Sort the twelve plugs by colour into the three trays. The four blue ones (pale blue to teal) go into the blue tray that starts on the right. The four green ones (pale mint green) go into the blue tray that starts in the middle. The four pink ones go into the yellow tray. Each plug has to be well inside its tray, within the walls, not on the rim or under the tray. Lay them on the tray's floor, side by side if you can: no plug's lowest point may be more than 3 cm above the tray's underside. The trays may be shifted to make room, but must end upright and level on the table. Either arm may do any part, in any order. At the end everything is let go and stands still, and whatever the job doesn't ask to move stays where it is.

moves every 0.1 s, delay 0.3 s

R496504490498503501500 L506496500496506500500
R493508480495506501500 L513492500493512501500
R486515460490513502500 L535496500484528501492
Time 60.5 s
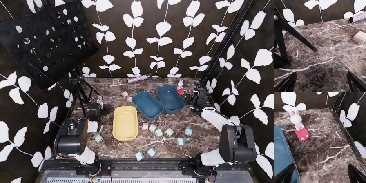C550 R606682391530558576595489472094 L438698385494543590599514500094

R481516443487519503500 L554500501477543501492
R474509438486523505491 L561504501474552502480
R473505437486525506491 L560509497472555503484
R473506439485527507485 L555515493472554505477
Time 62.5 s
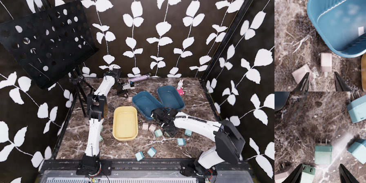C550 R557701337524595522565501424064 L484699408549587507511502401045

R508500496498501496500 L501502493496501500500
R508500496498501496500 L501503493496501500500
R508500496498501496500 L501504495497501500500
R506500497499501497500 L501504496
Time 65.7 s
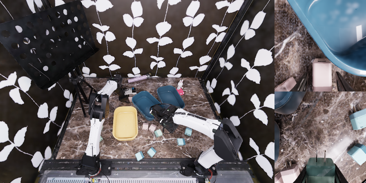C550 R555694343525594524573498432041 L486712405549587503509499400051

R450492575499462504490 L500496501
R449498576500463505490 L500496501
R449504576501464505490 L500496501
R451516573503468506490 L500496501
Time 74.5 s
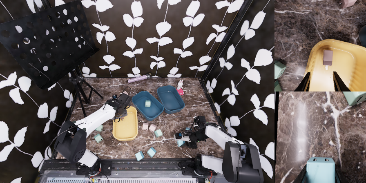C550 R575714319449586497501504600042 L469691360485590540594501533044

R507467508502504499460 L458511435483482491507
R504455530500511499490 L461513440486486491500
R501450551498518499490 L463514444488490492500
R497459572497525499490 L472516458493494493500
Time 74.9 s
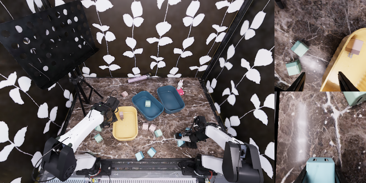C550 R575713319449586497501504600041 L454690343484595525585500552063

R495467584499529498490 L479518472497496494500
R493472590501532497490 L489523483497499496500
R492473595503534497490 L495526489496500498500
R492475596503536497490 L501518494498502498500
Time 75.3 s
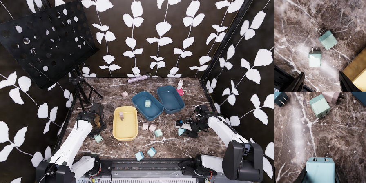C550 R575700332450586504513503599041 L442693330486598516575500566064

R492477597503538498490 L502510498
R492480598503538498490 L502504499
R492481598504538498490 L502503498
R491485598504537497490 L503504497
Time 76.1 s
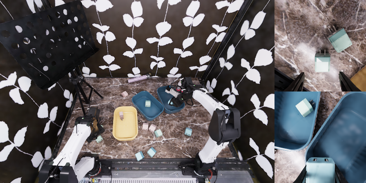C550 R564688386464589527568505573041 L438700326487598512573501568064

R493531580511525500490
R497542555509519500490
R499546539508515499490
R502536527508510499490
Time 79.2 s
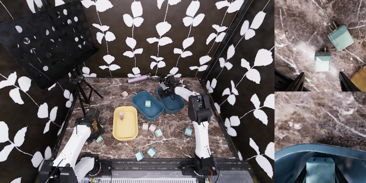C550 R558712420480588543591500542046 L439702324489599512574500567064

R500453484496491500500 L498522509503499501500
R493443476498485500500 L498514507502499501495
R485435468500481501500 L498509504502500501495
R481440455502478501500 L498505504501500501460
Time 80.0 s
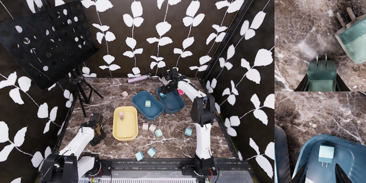C550 R555692414474588539584501555050 L439715324489599510573502568042

R474492430500470501500 L501462494499504501460
R476495429500469501500 L510440496497511501490
R475495428500468501500 L519427502497518500490
R476498426500468502500 L538435515497528500490
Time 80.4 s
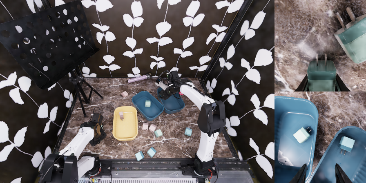C550 R547685394465588531568501574050 L439713323489599509574502568041

R476500426500468502500 L551448526497533500490
R478502426500468502500 L565464540499539499490
R478503428500468502500 L572473551502542498490
R478504428499468502500 L576481553503546497490
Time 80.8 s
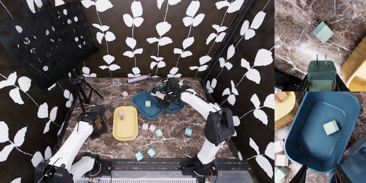C550 R540685374457588520544501590050 L448692328492599515586500551041

R479505428499469502500 L578484554504548496490
R479506429499471502500 L579489553502550497490
R479506430500472502500 L578493551501550497490
R479506433500474503500 L576498547499549498490
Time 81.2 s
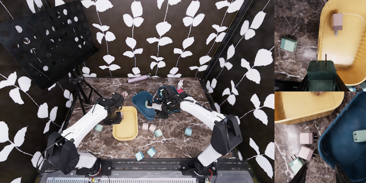C550 R533686354453588507516500599050 L470685343497599514600502509041

R478507435501475503500 L572502542498548498490
R479509437500478503500 L570508541498544498490
R480510438500481502500 L569513541499540498490
R481511441500484502500 L566524542502534496490
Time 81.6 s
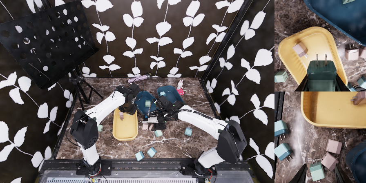C550 R526688337452588496491500600050 L490684359504599514595501468041

R482512443500486502500 L563533542505529494490
R486515454500490501500 L542546526503520495490
R489519463500492499500 L527552516502514495490
R496521477499495499500 L513545505501508496490
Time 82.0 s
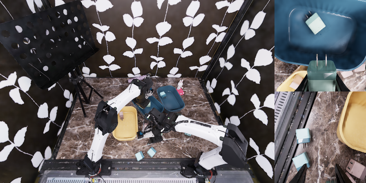C550 R517692315454587484466499594050 L514691376509599512573501432041

R501524485498497498500 L510537501500504496490
R505521492498499497500 L507524504501502496490
R506514494498499497500 L505515506501500497490
R505508495 L505509507501500497490
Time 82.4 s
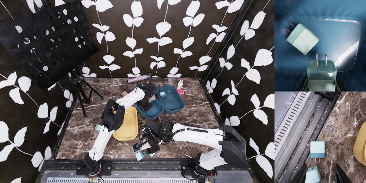C550 R512695304454587479456498590050 L519705379510599510564501423041

R505507494 L506506505501500497490
R506507494 L506506503
R506507494 L505506502
R506507494 L505505502
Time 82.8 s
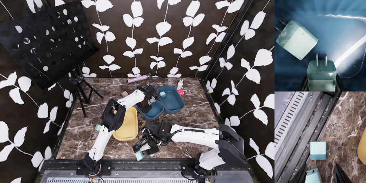C550 R512699303455587479456499590050 L518710379510599510564501423041

R505505496 L505504502
R503503497 L505504501
R502501498 L504504501
R501501499 L503503500
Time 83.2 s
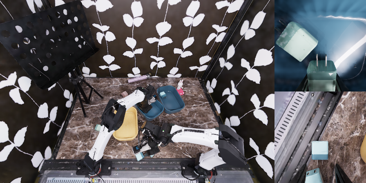C550 R513700302456587478456500590050 L519711379510599510564501423041

L502501500
L501499500
L501498501
L501498501
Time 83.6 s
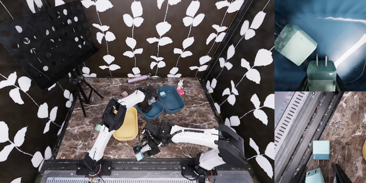C550 R514700302457588478456501590050 L519712380511599510564500423041

L500498501
L500498501
L500498501
L501498501
L501498501
L501498501
L501498501
L500498501
L500498501
L500498501
L500498501
L500498501
hold
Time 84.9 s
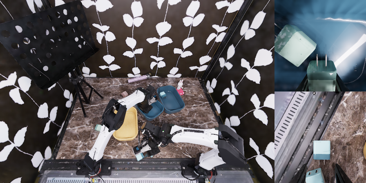C550 R514701302457588477455502590050 L520712380512599510564500423041

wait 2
R496504500501501501500 L500498500500500500514
R492508501 L500497500500500500510
R486516500502501502500 L497483497499500501509
R482521500502502503500 L494469493497500502500
R485522500502502503500 L491446490496502501500
R487520501502502502500 L487430488496503501500
R491516501502502502500 L481430501500504496500
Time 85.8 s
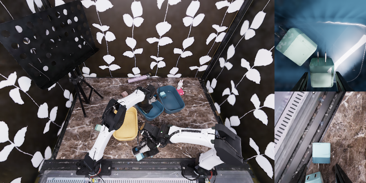C550 R512704301458588477455502589050 L520710380513599510563500423051

R494514500502501501500 L474437514503505493500
R496509500 L456461533507505490507
R496504502 L446477549511505487507
R496501503 L438493552512505487510
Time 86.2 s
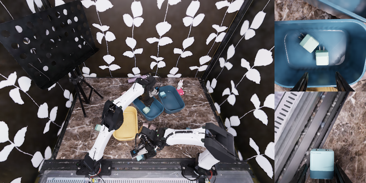C550 R510711300458587476455503589050 L520689383517598513561500421051

R497501503 L439500555513505486507
R498501503 L443512553512506486505
R498501503 L445521550510506487500
R499501502 L452523547509505489500
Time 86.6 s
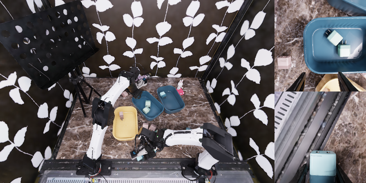C550 R510712299458587476454503589050 L500685398526594520562499421061

R500501502 L459528545507503491500
L480537528502502495500
L495539513499501497500
L505525503
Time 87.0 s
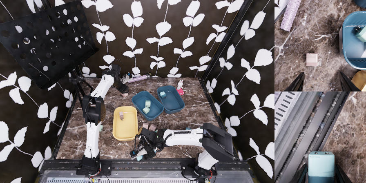C550 R509712299457587477455502589050 L478689414536589530563501422064

L508517499499502498500
L508513498498502498500
L507513497497502498500
L507514495497502498500
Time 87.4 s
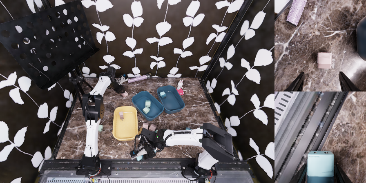C550 R509712300457588478456501590050 L472697419536588531564501423064

L506514496497502498500
L505512496497502499500
L504509497
L502505498
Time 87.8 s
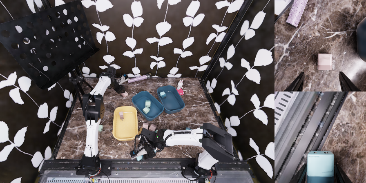C550 R509712300457588478456501590050 L472697420537587532563501423064

hold
hold
hold
hold
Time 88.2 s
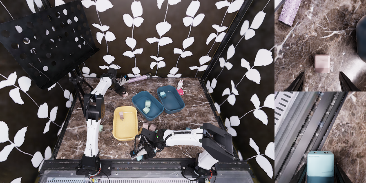C550 R509712300457588478456501590050 L474700419538588529562499422064

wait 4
R500499500500500500460 L503508501500499500500
R500498500499500500460 L506516504
R501498499499500500460 L508526507502499500500
R501497499499500500460 L509532511503499501500
R503484503499499499460 L507536509502498501500
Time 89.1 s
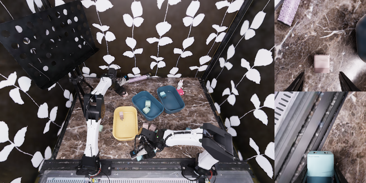C550 R509712300457588478456501590041 L474700419539588529562498422064

R505472507498498499490 L504535509501497501500
R507451513498497498490 L500527506500497501496
R506435520497497499490 L498519506500497501500
R509434530498503502490 L497513505500497501460
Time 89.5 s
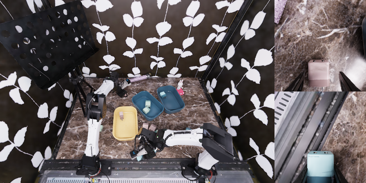C550 R510712300459588477456502590041 L477711419539588527561498420064

R515444537499509502490 L497515502499497502460
R531462549499519500490 L497515499498497502460
R538471560499526500490 L497516499497497502460
R542476571500534501490 L491488497498496502460
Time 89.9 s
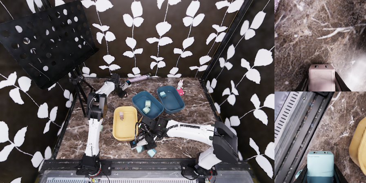C550 R510695310457588480459501591041 L477714420539587529561499421042

R542476578503538502490 L486460495498495502460
R541480580504542502490 L484442486498490502490
R542484582504545502490 L486425480500485502490
R544485583504547502490 L491417472506480501490
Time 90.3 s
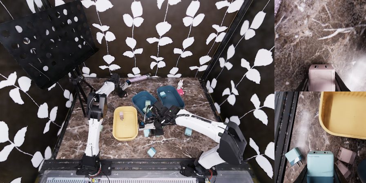C550 R521689327454588490483503599041 L478714420540587529561499421041

R546485585505549502490 L498421465510477500490
R547487586505550502490 L504442452509474500490
R548491585504551502490 L512458448509472499490
R550494584504550502490 L514474444508470499490
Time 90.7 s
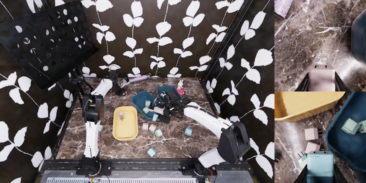C550 R539686353456588515535502594041 L475698411535589529569496428041

R551495585505549501490 L513480444509468498490
R551499586506547501490 L514487448510468497490
R551502586507545501490 L517492450512469496490
R547513581508540502490 L516508462512473495490
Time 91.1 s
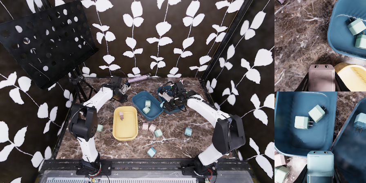C550 R554687377469589534575501566041 L480690387527589536582498443041

R544522576508536502490 L514521472511476495490
R532535555506528501490 L507531489509481496490
R522542538505522500490 L503534501508485498490
R511535522504513499490 L501524511508488498490
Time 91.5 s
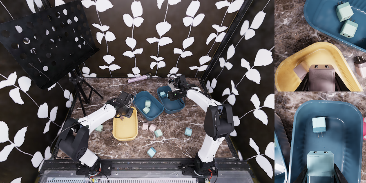C550 R569692399486588545596500529041 L489695364520589541591499458041

R504529513504508499490 L500518514507491499490
R501521509503504499490 L500510512506494499490
R498516507503501499490 L499505511505496499490
R498509507 L499500510505497499490
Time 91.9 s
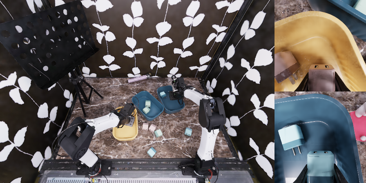C550 R575705408495589546599501510041 L489708358515590542594499467041

R499505507 L498498509505497500490
R500503507 L499496509505497500490
R500503507 L498495509504497500490
R500503506 L498496509504497500490
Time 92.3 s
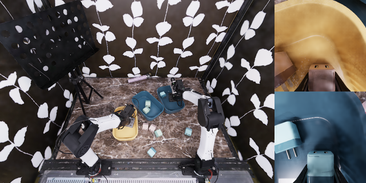C550 R575710407495589546600501509041 L489713358515589542595499469041

R500504506 L498496508504497500490
R501503505 L499496507504497500490
R501502504 L498497506503497500490
R501500503 L498498504502498500490
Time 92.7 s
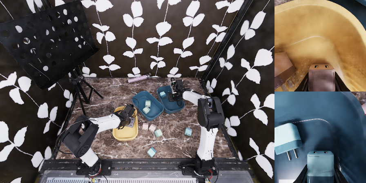C550 R575710408495588547600501509041 L490713358515589543595499469041

R501499502 L498499502
R500498502
hold
hold
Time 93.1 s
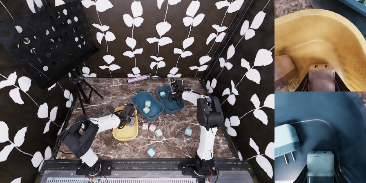C550 R575712409496588547600500508041 L490712360515588546595500470041

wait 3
R500498500500500501514 L500498500500500500514
R500497500500500501509 L500497500500500500510
R499483498499496501508 L499487498499500501509
R498468495498492501500 L497477496
R491450483498478501500 L491460487497499502500
